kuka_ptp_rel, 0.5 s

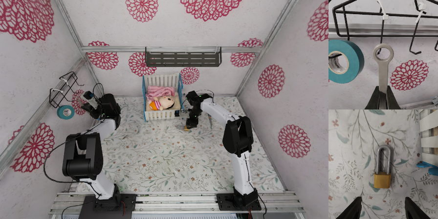R joints 22 131 114 -67 -9 -58, 424 -101 75, 6 18 -98, 99 -15 3, 65. L joints 3 102 63 38 -77 -2, 403 488 279, 17 98 1, 98 -17 2, 11. Camera -57 52 804, 64 1 -77, 0 -100 -1

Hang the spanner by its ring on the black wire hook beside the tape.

R: PTP_REL {A1 -0.05, A2 -0.17, A3 -0.46, A4 0.49, A5 -0.05, A6 -0.15}
R: GRIP(65.3)
L: PTP_REL {A1 0.09, A2 0.19, A3 -0.08, A4 0.43, A5 0.10, A6 -0.20}
L: GRIP(0.0)
